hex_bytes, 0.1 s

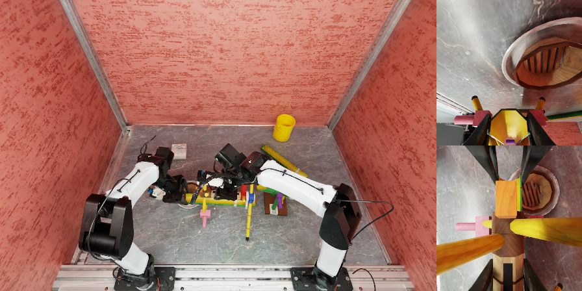R 3 727 365, -47 88 3, 9 2 100, 28. L -120 786 375, 48 88 -6, 9 1 100, 40. Camera 883, 1 77 63, 100 -1 0

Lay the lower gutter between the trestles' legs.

800800800800800800FFF7DC7FC80D800800800FFF
